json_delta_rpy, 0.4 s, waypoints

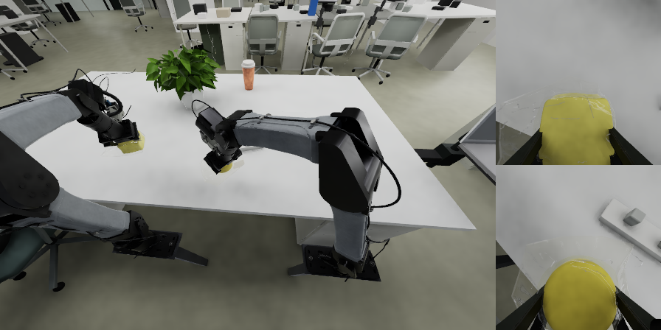R 277 91 122, 28 32 -91, 77 -64 1, 71. L 324 455 172, 41 20 -89, 42 -91 -1, 66. Camera -69 -55 577, 60 8 -80, 9 -100 -3

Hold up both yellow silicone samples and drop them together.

{"right": {"position": {"x": 0.5, "y": 2.8, "z": 103.1}, "rotation": {"roll": 3.1, "pitch": -1.7, "yaw": 0.0}, "grip": 0.50}, "left": {"position": {"x": -24.6, "y": -109.3, "z": 64.5}, "rotation": {"roll": 0.2, "pitch": -2.2, "yaw": -10.8}, "grip": 0.43}}
